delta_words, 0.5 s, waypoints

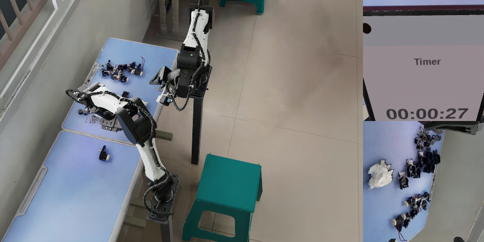R -101 1229 1073, -75 63 19, -64 -77 1, 46. L -245 1338 982, 37 88 29, 28 -40 87, 78. Camera 1605, 0 81 59, 100 0 0

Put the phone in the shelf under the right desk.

R right 7 down 28 near 35 tipaway 15 ccw 10 tipleft 8 close 1 L right 19 up 16 away 47 tipaway 2 ccw 10 tipright 8 close 41
